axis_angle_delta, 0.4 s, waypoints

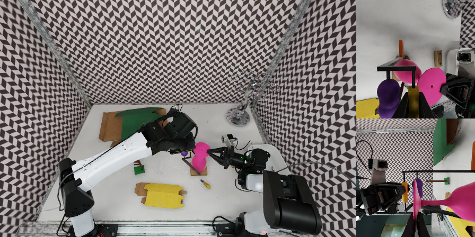R 276 -185 179, 31 95 1, 0 1 -100, 5. L 292 -96 212, 35 -45 -82, 1 -88 48, 14. Camera -42 -53 797, 64 0 -77, 0 -100 -1

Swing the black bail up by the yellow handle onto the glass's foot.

right position: -0.4 0.1 -1.5; rotation: 0.18 0.98 0.10 5.6; gripper: 0.0
left position: 0.1 -5.3 0.7; rotation: -1.00 -0.01 -0.06 7.7; gripper: 1.0
